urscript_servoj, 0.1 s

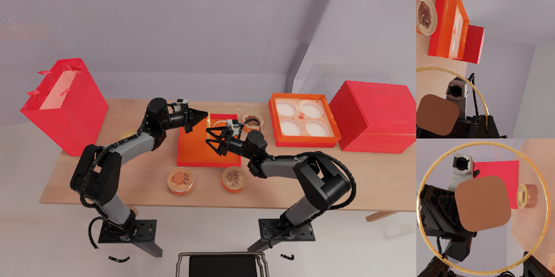R joints 34 91 34 57 -33 90, 304 0 213, 40 91 1, 2 0 -100, 76. L joints -23 94 57 32 48 -97, 368 14 268, 31 -95 -6, 20 1 98, 3. Camera -177 27 909, 56 -3 -83, -1 -100 3
servoj([0.5847, 1.5891, 0.5993, 1.0005, -0.5715, 1.5632]) # right
rq_move(48) # right
servoj([-0.4058, 1.6392, 1.0002, 0.5530, 0.8440, -1.7011]) # left
rq_move(246) # left

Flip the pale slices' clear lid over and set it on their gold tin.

servoj([0.5858, 1.5886, 0.5991, 0.9997, -0.5687, 1.5632]) # right
rq_move(61) # right
servoj([-0.4025, 1.6440, 1.0024, 0.5529, 0.8563, -1.6963]) # left
rq_move(255) # left
